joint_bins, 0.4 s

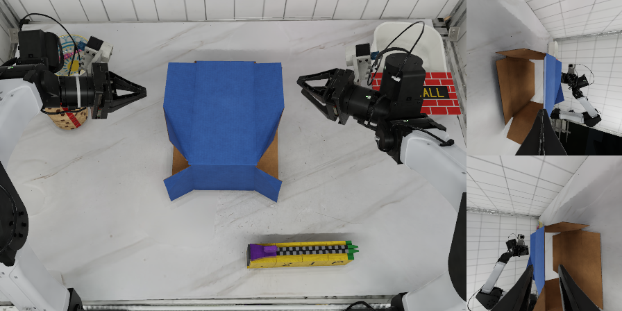R joints 5 98 58 13 -49 59, 434 -139 177, 52 80 -30, -1 -34 -94, 39. L joints 5 110 84 -41 67 -19, 424 186 177, 22 -91 -36, 1 -36 93, 0. Camera -7 6 846, 40 0 -91, -1 -100 0

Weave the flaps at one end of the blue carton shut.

145 132 129 136 143 131 109 128 128 128 127 128 128 0
